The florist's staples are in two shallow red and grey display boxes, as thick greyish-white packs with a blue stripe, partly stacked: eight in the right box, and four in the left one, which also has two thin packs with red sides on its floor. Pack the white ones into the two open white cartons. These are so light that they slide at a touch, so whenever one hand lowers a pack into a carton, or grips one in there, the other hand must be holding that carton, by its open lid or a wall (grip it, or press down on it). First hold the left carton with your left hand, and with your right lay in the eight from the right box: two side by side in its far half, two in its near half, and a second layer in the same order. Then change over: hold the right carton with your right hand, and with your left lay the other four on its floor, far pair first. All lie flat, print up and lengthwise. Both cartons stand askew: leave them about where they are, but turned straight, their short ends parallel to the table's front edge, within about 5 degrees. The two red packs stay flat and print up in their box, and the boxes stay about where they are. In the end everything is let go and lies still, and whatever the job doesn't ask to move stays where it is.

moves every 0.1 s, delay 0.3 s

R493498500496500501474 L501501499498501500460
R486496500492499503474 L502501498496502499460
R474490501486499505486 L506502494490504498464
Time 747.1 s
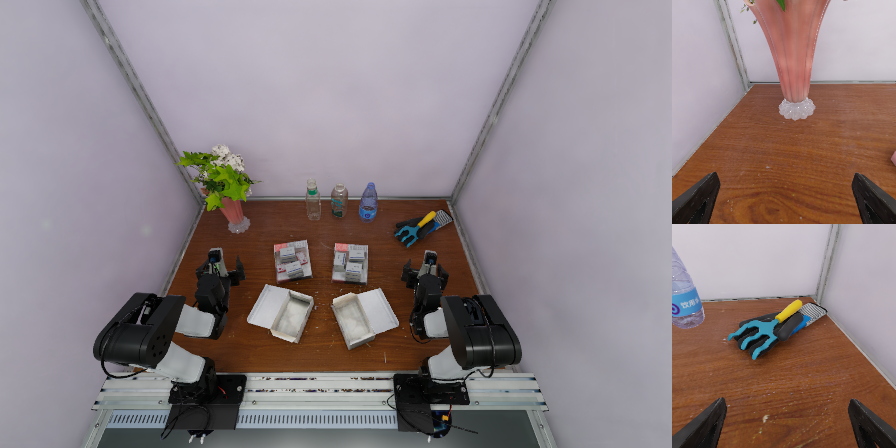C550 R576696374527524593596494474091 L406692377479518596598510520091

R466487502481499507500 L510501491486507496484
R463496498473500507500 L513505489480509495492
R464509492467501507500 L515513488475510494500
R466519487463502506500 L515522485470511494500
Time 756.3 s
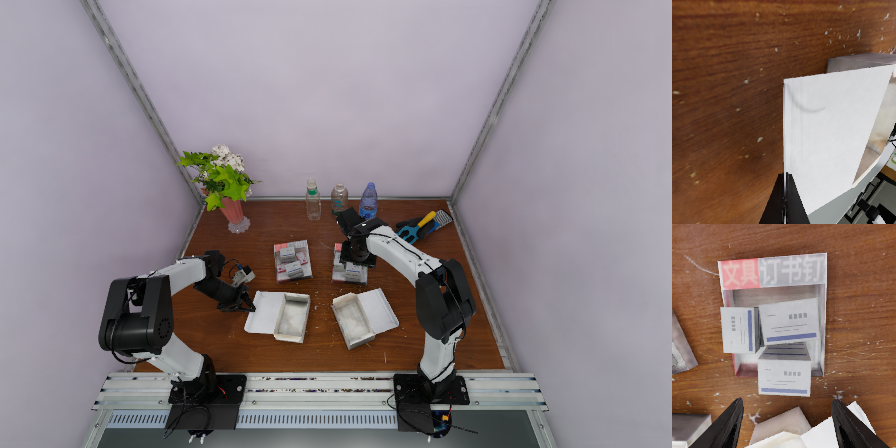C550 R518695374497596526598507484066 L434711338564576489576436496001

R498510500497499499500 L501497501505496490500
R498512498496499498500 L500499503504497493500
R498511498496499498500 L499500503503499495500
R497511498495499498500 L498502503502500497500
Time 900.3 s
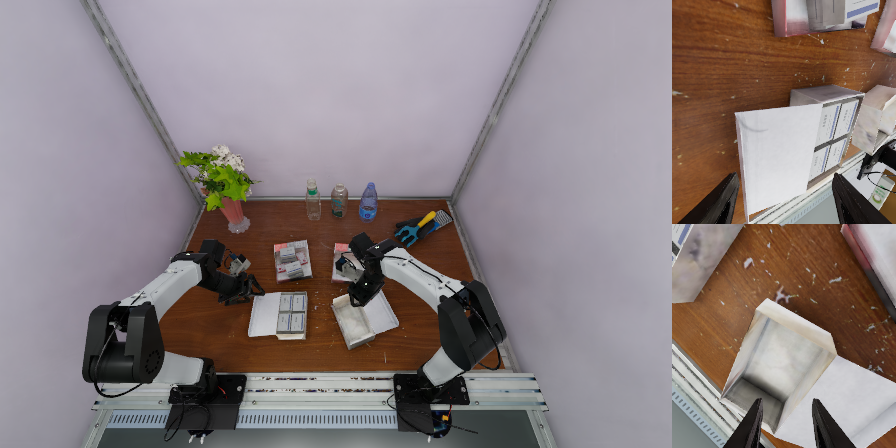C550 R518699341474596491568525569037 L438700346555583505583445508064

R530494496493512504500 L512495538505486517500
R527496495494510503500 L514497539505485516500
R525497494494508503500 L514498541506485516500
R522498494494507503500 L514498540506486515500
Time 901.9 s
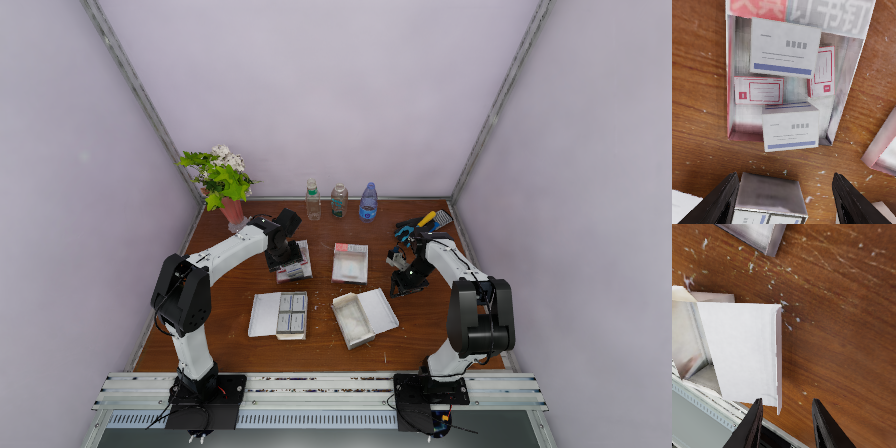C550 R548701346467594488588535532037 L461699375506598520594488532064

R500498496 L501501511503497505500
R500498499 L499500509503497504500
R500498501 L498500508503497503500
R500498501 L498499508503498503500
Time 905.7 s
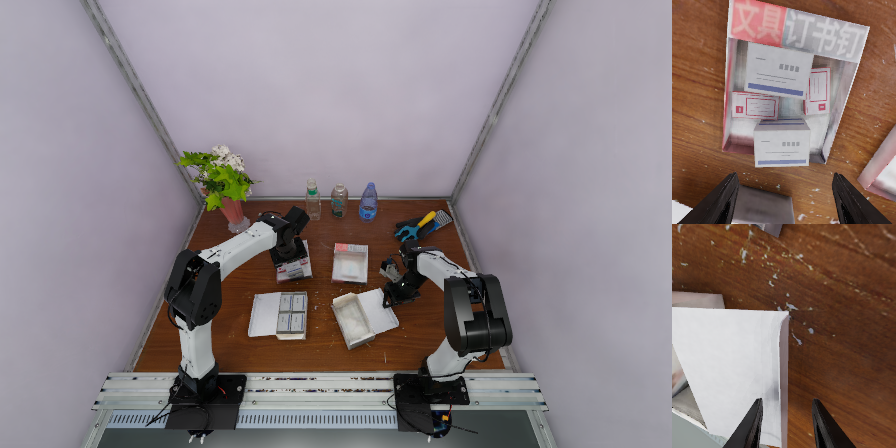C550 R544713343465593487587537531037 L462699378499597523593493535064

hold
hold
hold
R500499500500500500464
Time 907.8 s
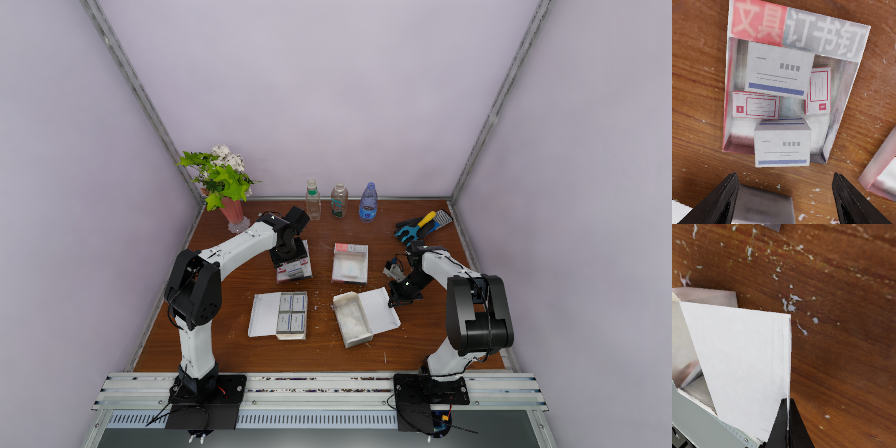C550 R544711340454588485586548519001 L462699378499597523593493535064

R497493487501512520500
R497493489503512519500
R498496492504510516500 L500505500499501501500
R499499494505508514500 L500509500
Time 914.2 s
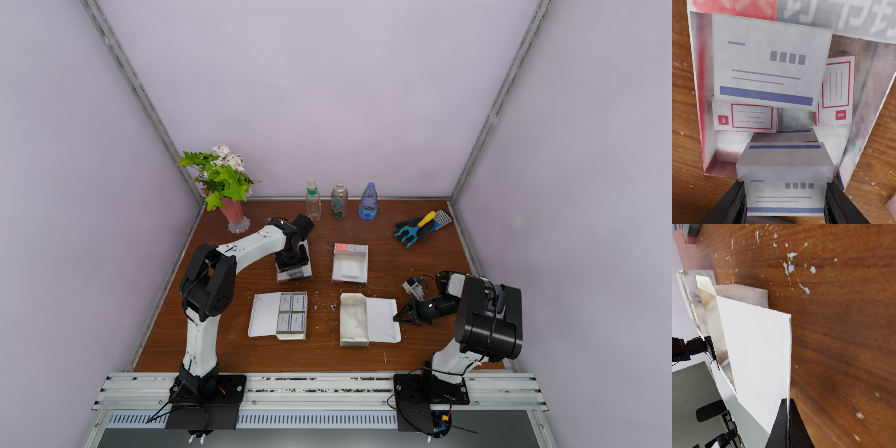C550 R546712331423564500564576497001 L463709379496598517595498532047

L511474490503527502490
L515474489504528501490
L522477486505529501490
L526481483505529501490
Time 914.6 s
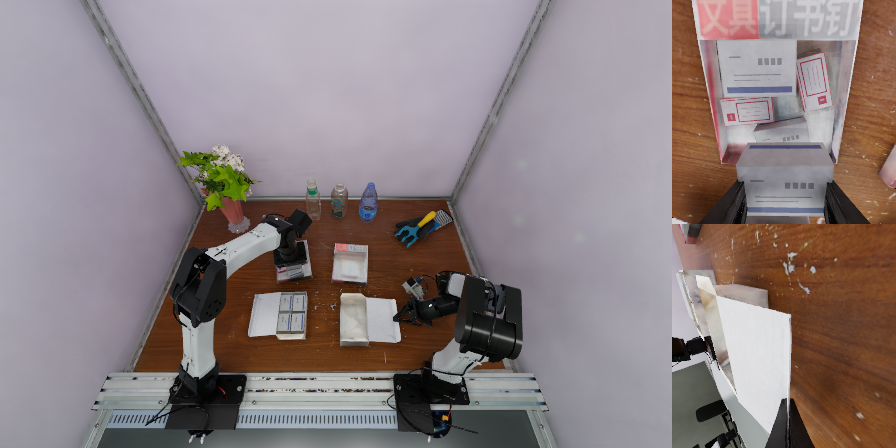C550 R546712331423564500564576497001 L464703377499598520599499513047

L529485480505529501490
L531488478505529501490
L532489479505529500490
L533488481506528500490
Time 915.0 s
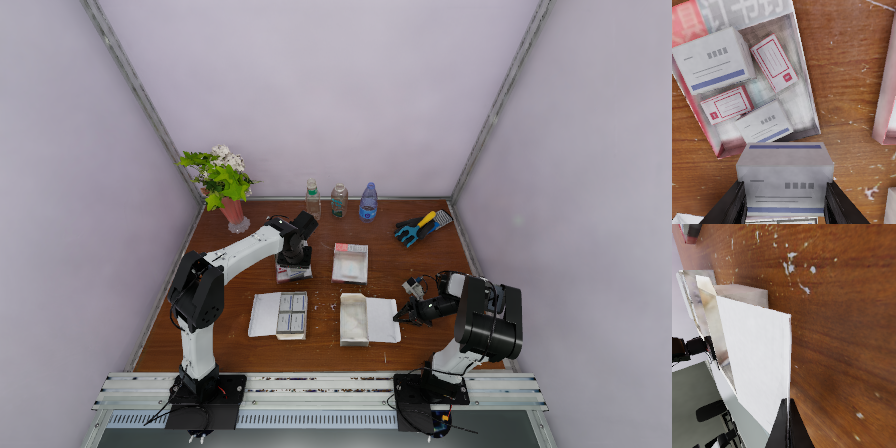C550 R546712331423564500564576497001 L471700372503598521599501484047

L533487481506528499490
L533487481506528499490
L533487481505528499490
L533488481505528499490
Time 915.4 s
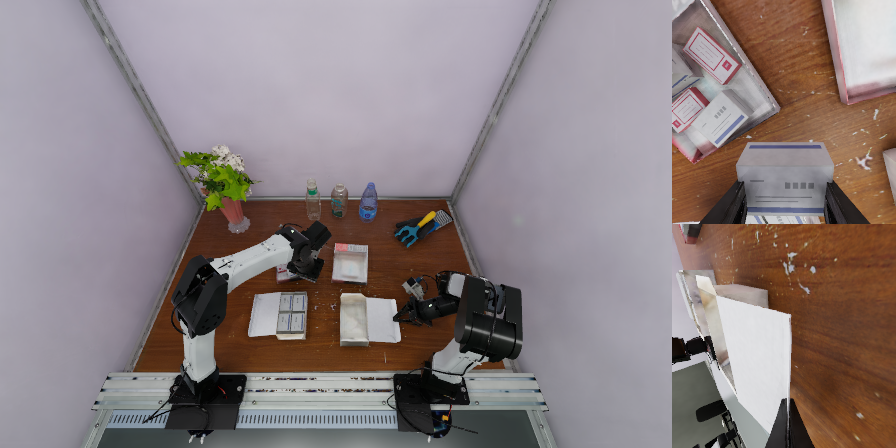C550 R546712331423564500564576497001 L481700364506598521590504456047

L534488481505528499490
L536488482505528499490
L538489483505528498490
L539491483505528499490
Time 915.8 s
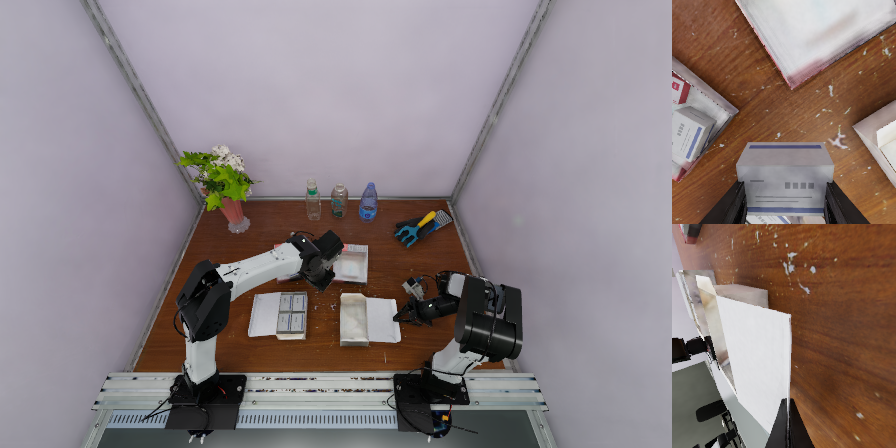C550 R546712331423564500564576497001 L490700357510597520574507433047

L538495482504528500490
L538498481503528501490
L537497481503527500490
L533496482503526500490
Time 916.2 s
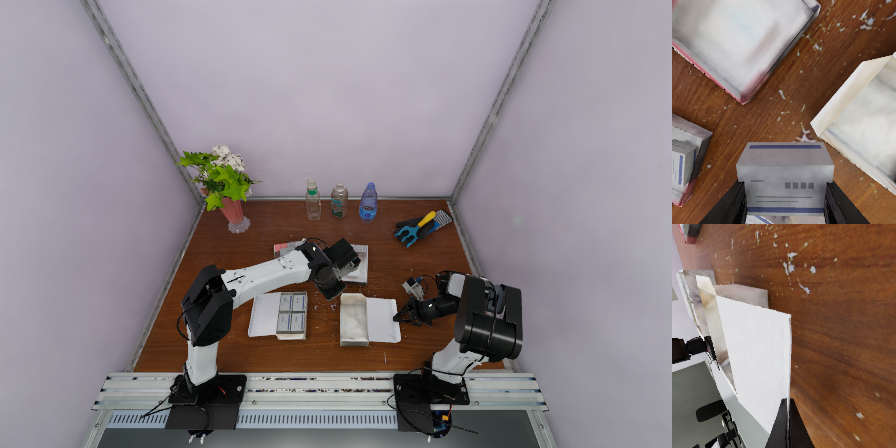C550 R546712331423564500564576497001 L500699350515597520552510415047

L525496486502520500490
L521497488502519501490
L518498490501518501490
L517499490501517501490
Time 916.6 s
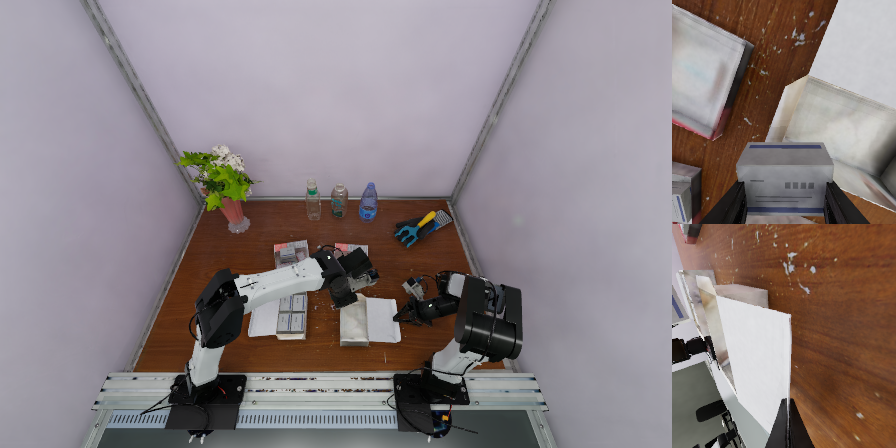C550 R546712331423564500564576497001 L509699345518597519531512406047

L513498492500513500490
L511499493500510500490
L510500494500509499490
L511501494500509499490
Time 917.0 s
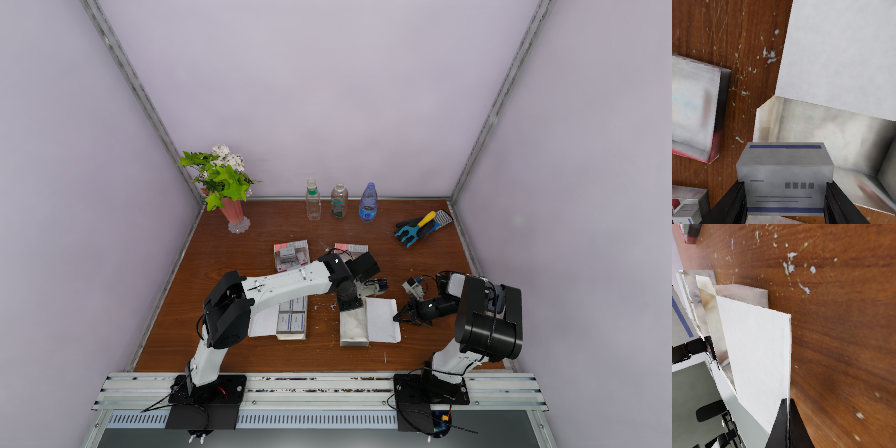C550 R546712331423564500564576497001 L514700342519597517513514402047

L512502493500509499490
L513502494500509499490
L514501495501508498490
L513498497501506498490
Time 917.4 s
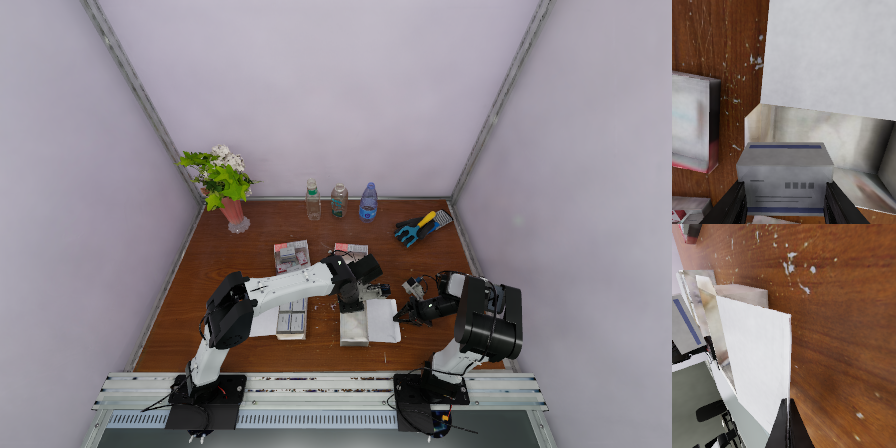C550 R546712331423564500564576497001 L515701340519597515506514401047

L511496498500504497490
L510495499500502497490
L508495499500501497490
L508496500500501497490
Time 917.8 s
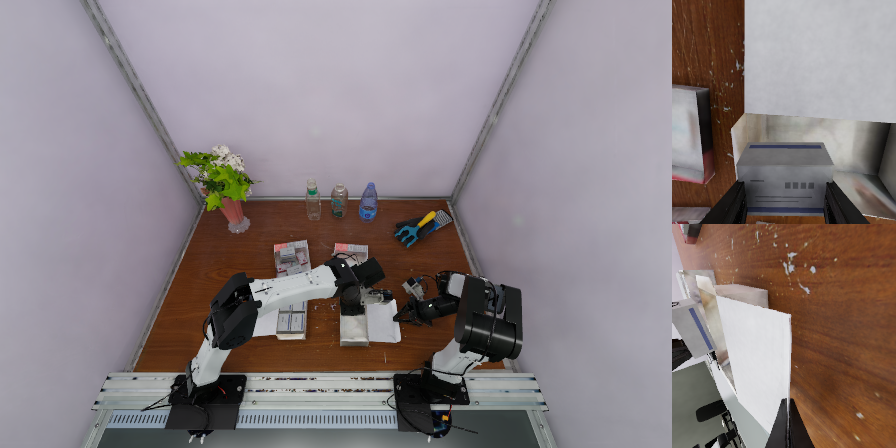C550 R546712331423564500564576497001 L516703339519597514499515401047

L508496500500501497490
L507496500
L506498499
L504499499
L502500500
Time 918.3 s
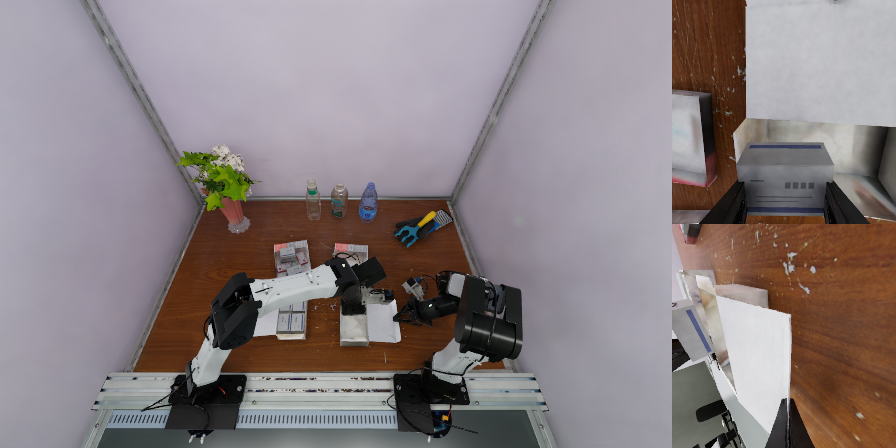C550 R546712331423564500564576497001 L517702339520597514499515401047

hold
hold
hold
hold
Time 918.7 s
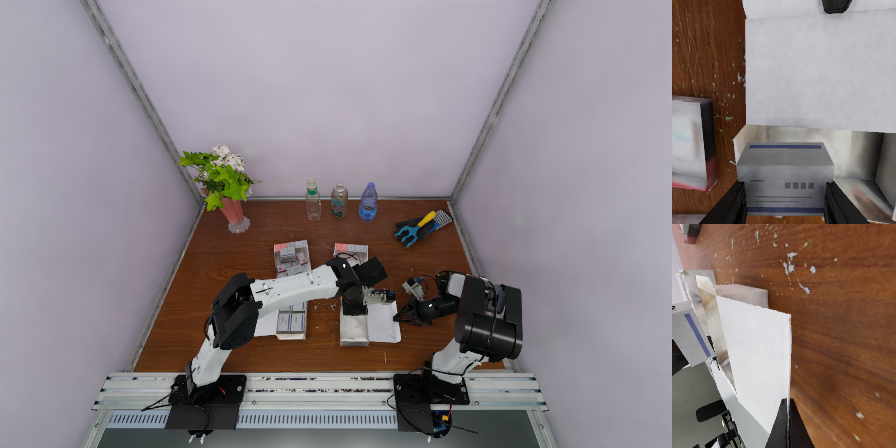C550 R546712331423564500564576497001 L518702339521597514498514401047

L498503500500499501507
L497507500499499502500
L497512500499499503500
L497517500498499504500
L498522500498499504500
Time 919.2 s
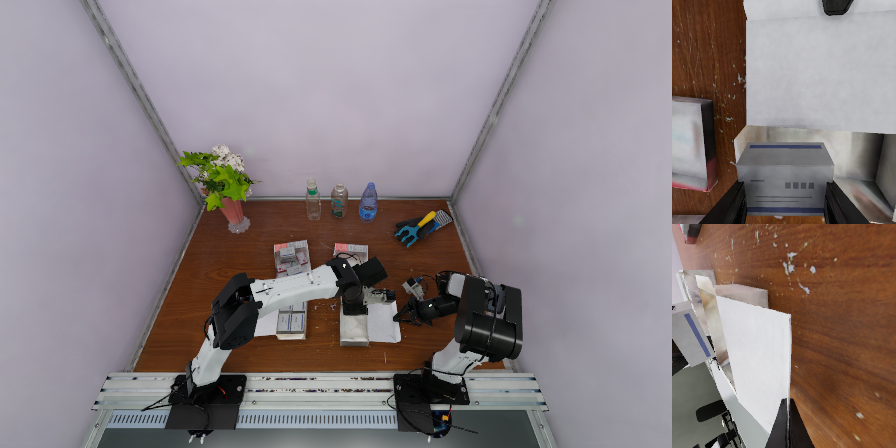C550 R546712331424564500564576497001 L519702339522597514498515401048

L500525500498499504500
L501524500498499503500
L502523500498499502500
L502517500
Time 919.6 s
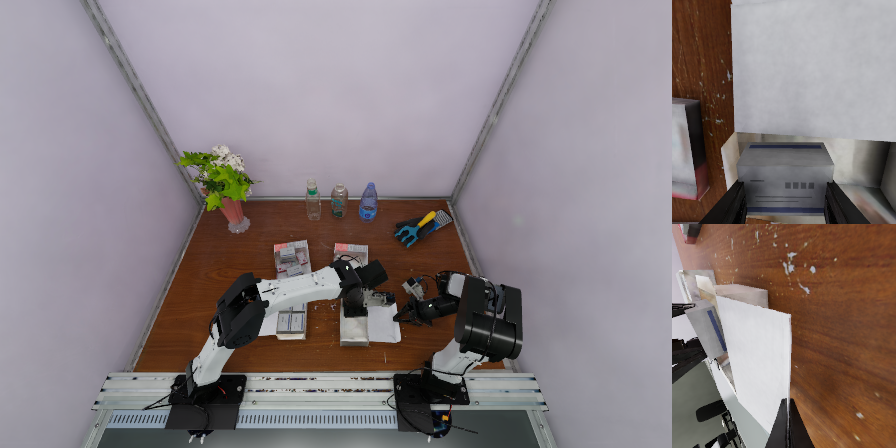C550 R546712331424564500564576497001 L518707338518598512498513401048

L502514500498499501500
L501512499
L500512499
L500511499
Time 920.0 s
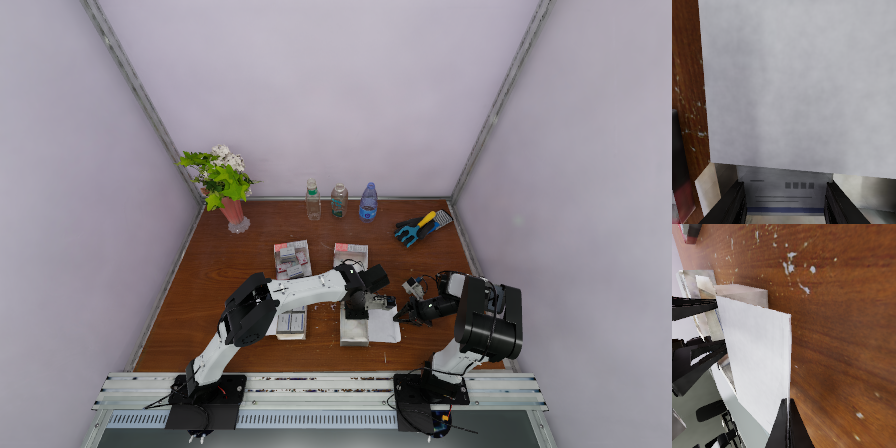C550 R546712331424564500564576497001 L519713339516598511497511401048

L501510499
L501511499498499500500
L501511499
L501509499
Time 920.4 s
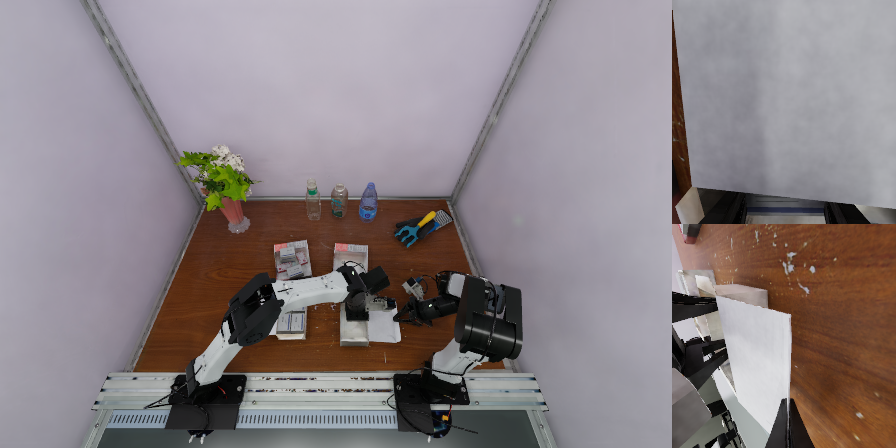C550 R546712331424565500565576497001 L520716339515598510497510401048

L501506499
L501506499
L501506499
L501506499
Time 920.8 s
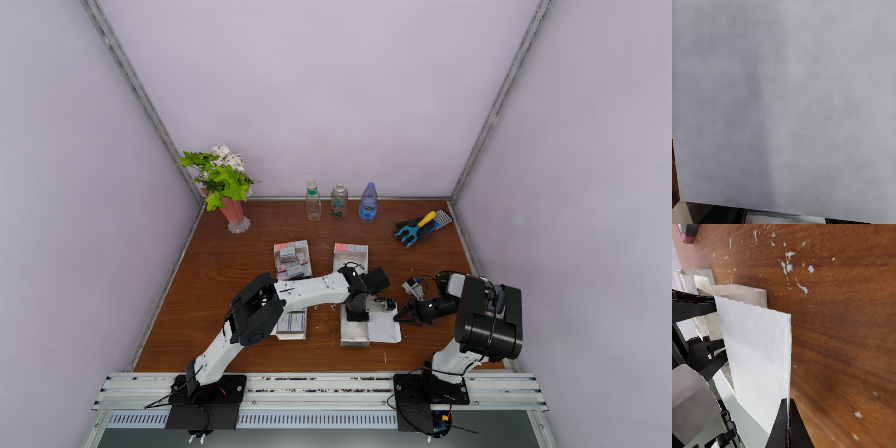C550 R546713331424565499565576498001 L520718339515598509498509400048

L501505499
L501505499
L501505499
L501505500
L500505499
L500504499
L500504499
L500504499
L500504499
L500504499
L500504499
L500504499
L500504499
L500504499
L500504499500500501514
L500504499500500501512
L499503499500500501507
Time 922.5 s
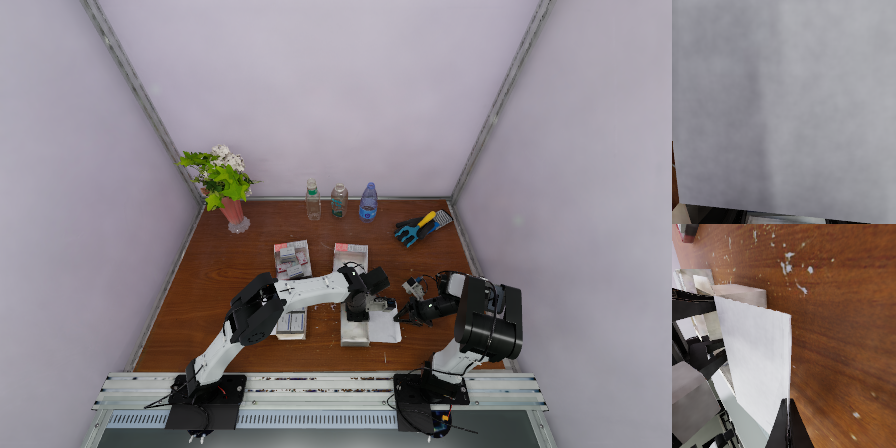C550 R546713331424565499565576498001 L520718339516598509498509400048

L498497503
L500493503
L500493503
L499489504503500499500
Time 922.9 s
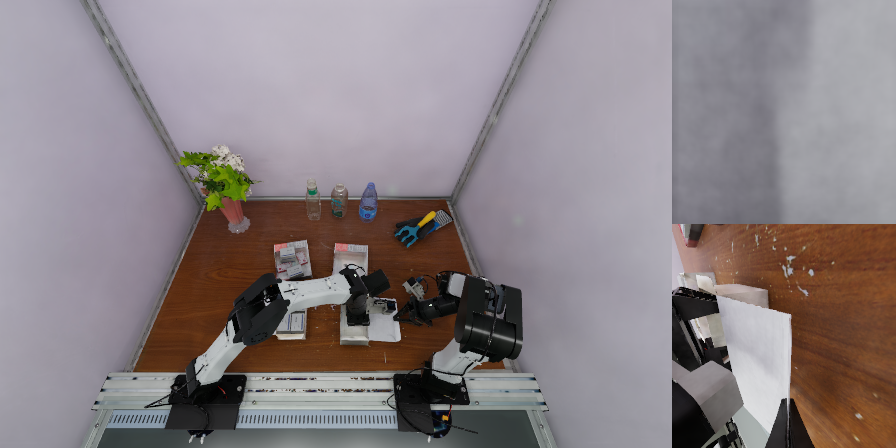C550 R546712332423564500564577497001 L520721338514599507498507400059

L499485504504500499500
L498475503504500498500
L498465503505500496500
L497454503506501495500
L497443502506501493500
R502502500 L495442502504494495500
R502502501 L493447500502486498500
R502502502 L484454504499479500505
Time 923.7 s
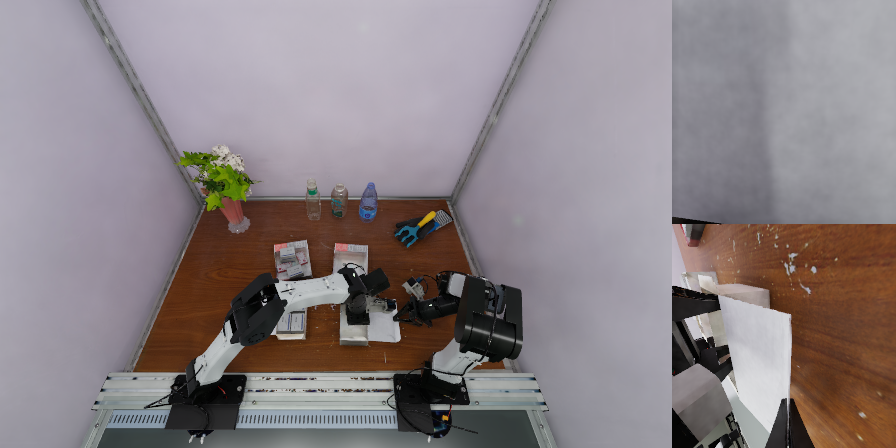C550 R546712331423563500563577496001 L521715338518598510498510401059

R502502501 L477456508497475501505
R502502501 L469464511496473502500
R502502502 L468468514496471502500
R502502501 L461473522497471501500
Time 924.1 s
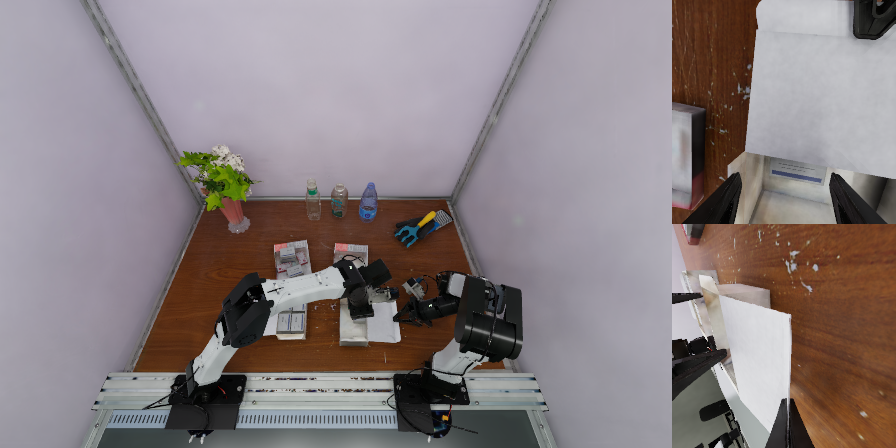C550 R546712331423563500563577496001 L522705340521597513513511401063

R502502501 L456477526497472501500
R502502501 L461478521498478501500
R501502501 L459481520498479501500
L458484520497479501500
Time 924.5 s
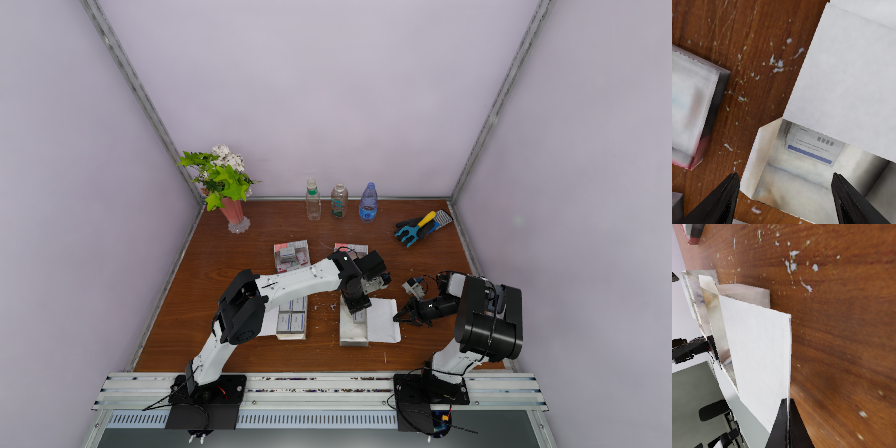C550 R546712331423564500564577497001 L516703345517598514536507407063

L462485515497483502500
L461484519497481501500
L459484520497480501500
L463484514497483501500
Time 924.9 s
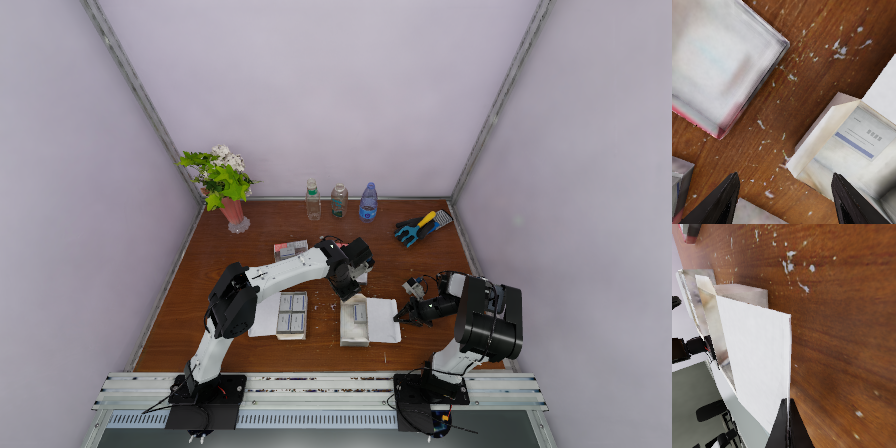C550 R546712331424565500564576497001 L507702354514598515556505417063

L461484515497482501500
L460485515496480501500
L465485510496483501500
L461486513496481501500
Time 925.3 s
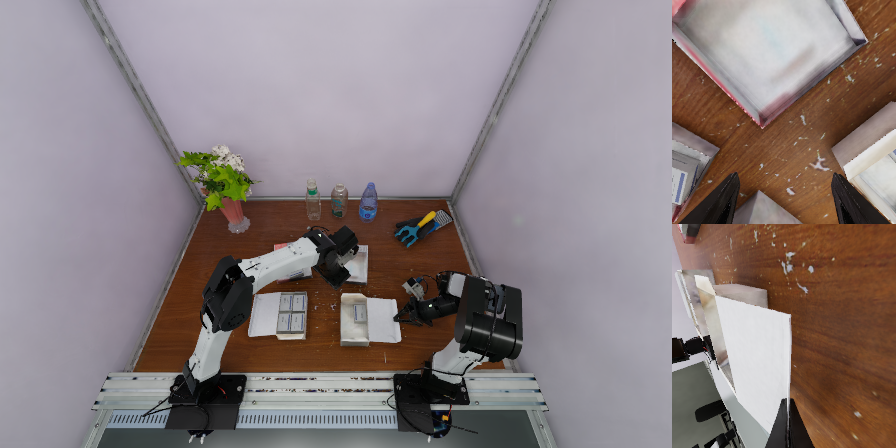C550 R546712331424565500565576498001 L498702363512598516571503429063

L460486515496480501500
L465486511496484501500
L463487514495482501500
L463488516495481501500
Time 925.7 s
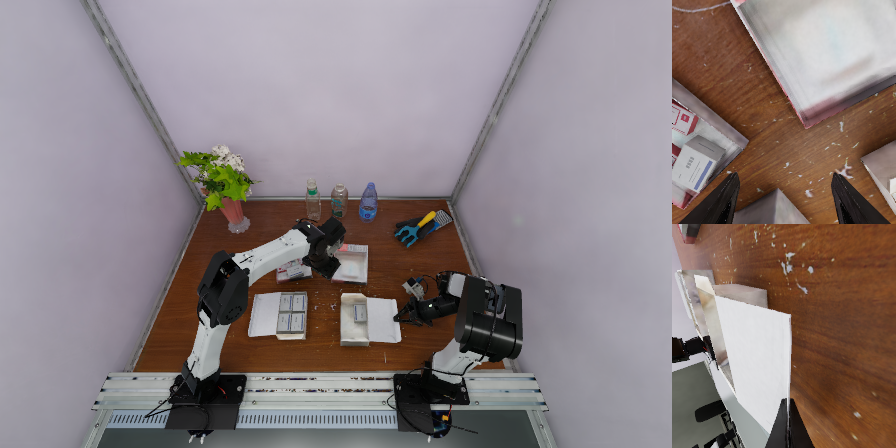C550 R546712331424565500565576498001 L490702370510598516583501444063

L469488513496483501500
L466493514495482502500
L464499514493481503500
L468500510492484503500
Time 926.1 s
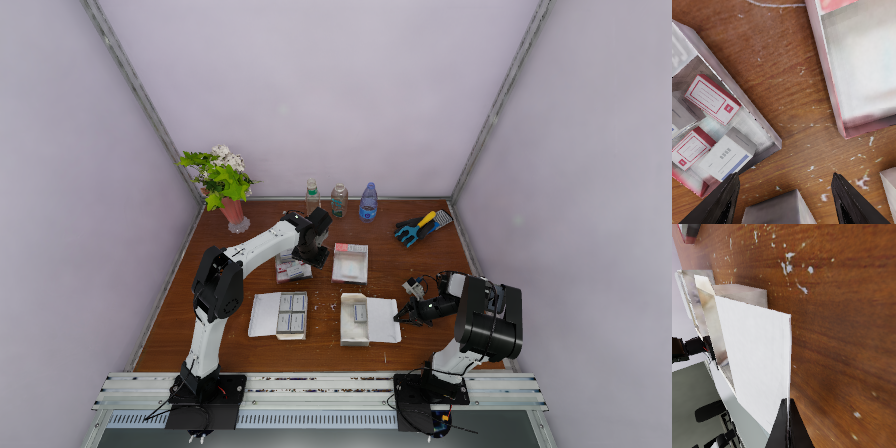C550 R546712331424565500565576498001 L481701378509598517592499461063

L464500513492482502500
L463498512492481502500
L468497509493483502500
L470499507492482502500
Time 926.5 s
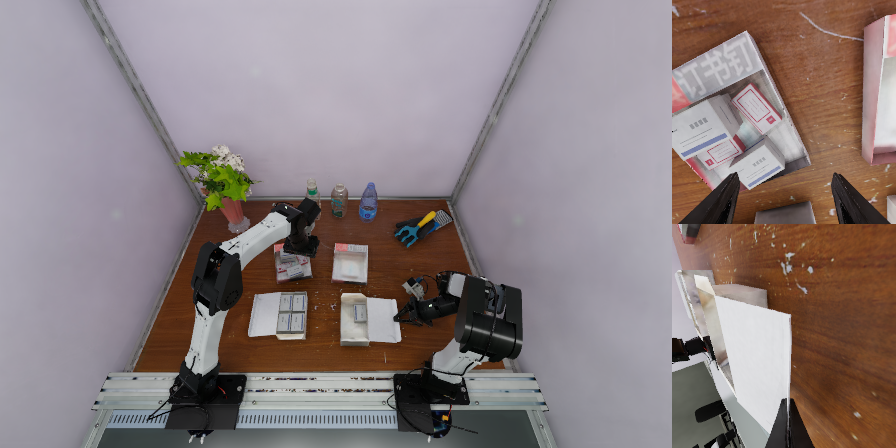C550 R546712331424565500565576497001 L471701387506599516598497480063

L474500503492483502500
L477500501492484502500
L479502498492487502500
L482502495493489502500
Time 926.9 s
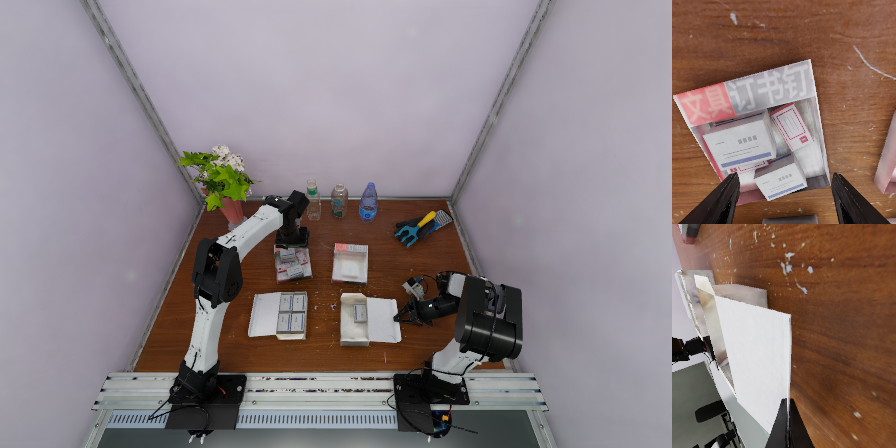C550 R546712331424565500565576497001 L464702394505599515600496498063

L485503493493491502500
L487503493493493502500
L487503494494494502500
L487502494494494502500
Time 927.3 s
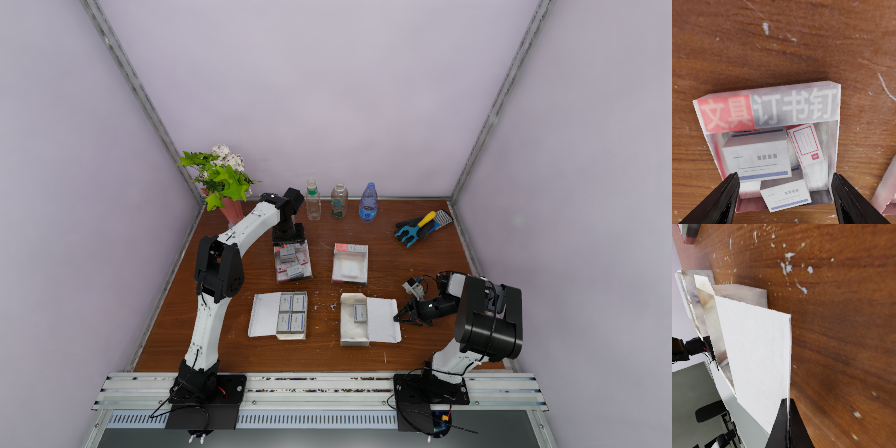C550 R546712331424565500565576497001 L460703397504599513599495511063

L486502494494494502500
L488500493495495503500
L490498492495497503500
L492496491495498503500
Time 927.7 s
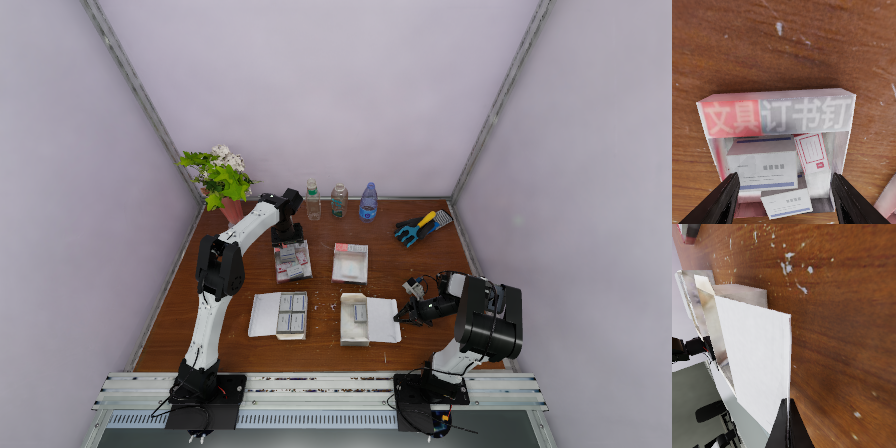C550 R546712331424565500565576497001 L459706398503599512599495516063

L492496491496499503500
L492496491495499503500
L491497490495499503500
L492497491496499503500
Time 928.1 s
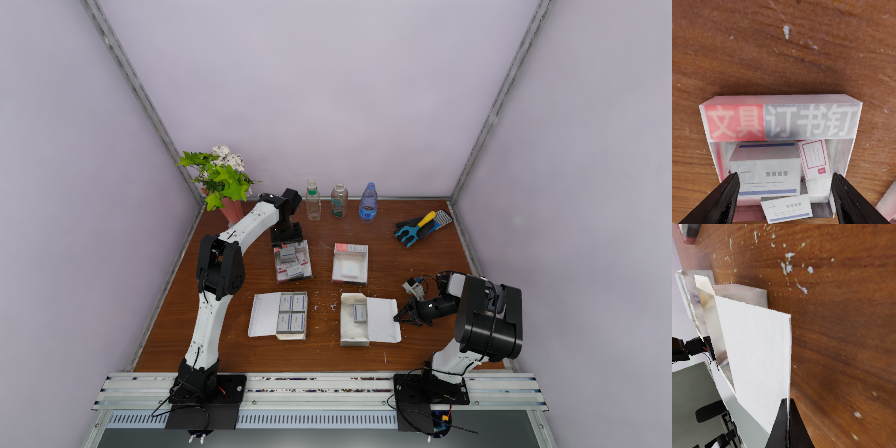C550 R546712331424565500565576497001 L458706399503599512598495518063

L493498492496500502500
L494498494497500502500
L496498497
L498499499
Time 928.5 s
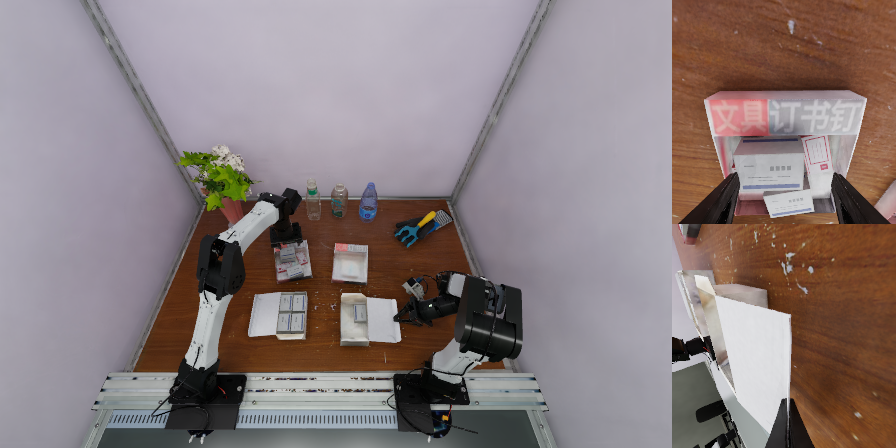C550 R546712331424565500565576497001 L457706397502600509598497519063

hold
hold
hold
L499502501501500501500
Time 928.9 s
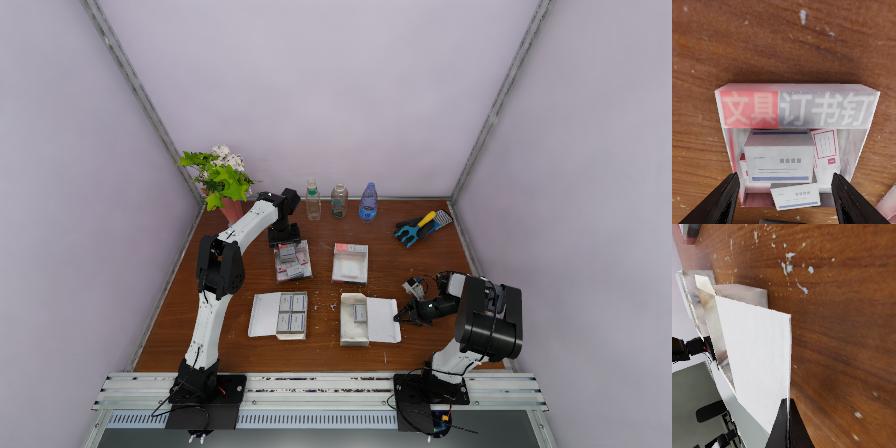C550 R546712331424565500564576497001 L456705396501600507598498520063

L497503501501501502500
L498506501500501502500
L498509500
L499513500498500502500
L499516500
L500517500497500501500
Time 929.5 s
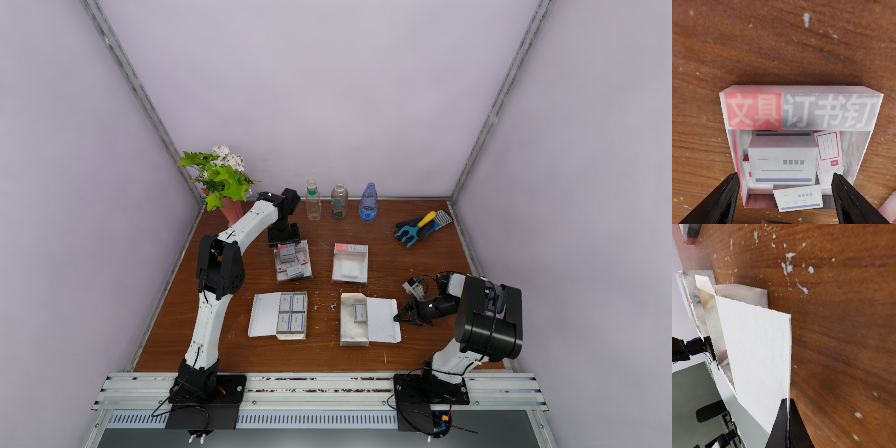C550 R546712331424564500564576497001 L455705397499600508598500519063

L501515501
L501513501499500500500
L501510502
L501511501
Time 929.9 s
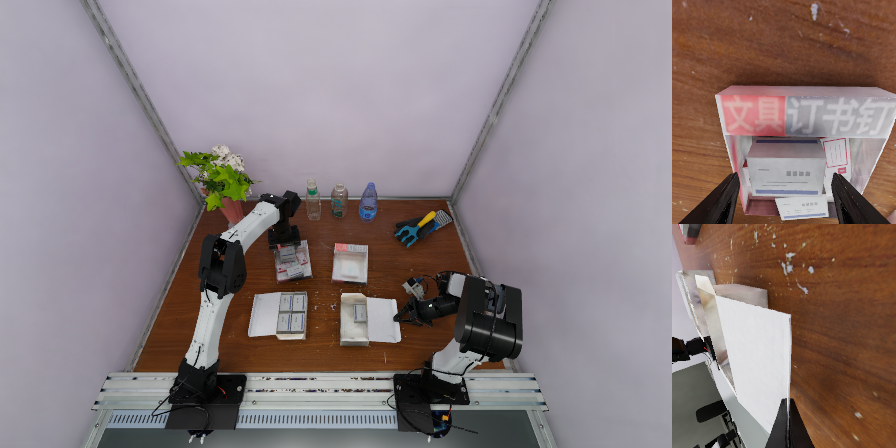C550 R546712331424564500564576497001 L455709396497600505598502519063

L501512500498500501500
L501511499
L500509500
L501504500
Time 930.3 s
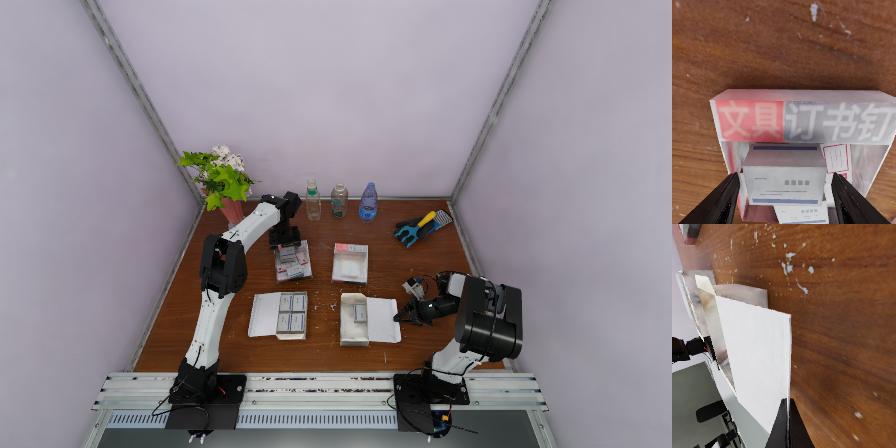C550 R546712331424564500564576497001 L455710397497600505598502519063

hold
hold
L501500500501501500481
L501500500500501500481
